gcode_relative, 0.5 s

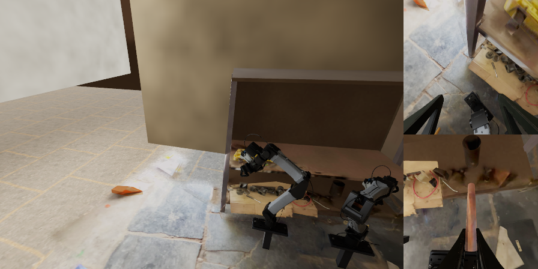R 182 -302 362, 53 3 -84, -1 -100 -4, 18. L 90 393 496, 32 39 -86, 76 -65 -2, 92. Camera -971 384 1232, 87 25 -42, 28 -96 0

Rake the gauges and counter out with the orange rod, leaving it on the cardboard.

T1 G91 G1 X4.1 Y-30.1 Z-48.1 A1.1 B0.7 C-2.7 S0.0
